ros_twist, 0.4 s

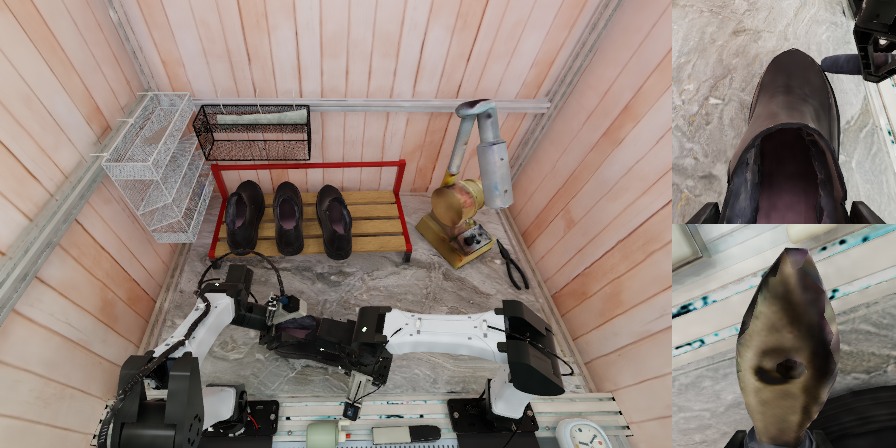R 75 0 79, -6 -2 -100, 36 93 -5, 33. L 175 154 118, -1 -84 -54, -100 -1 4, 67. Camera -120 78 871, 64 -2 -77, -1 -100 1

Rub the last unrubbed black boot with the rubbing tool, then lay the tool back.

right_twist: {linear: {x: -0.006, y: 0.131, z: 0.009}, angular: {x: 0.22, y: -0.26, z: 0.24}}
right_gripper: {position: 0.000}
left_twist: {linear: {x: 0.001, y: 0.000, z: 0.002}, angular: {x: 0.00, y: -0.01, z: 0.01}}
left_gripper: {position: 0.026}
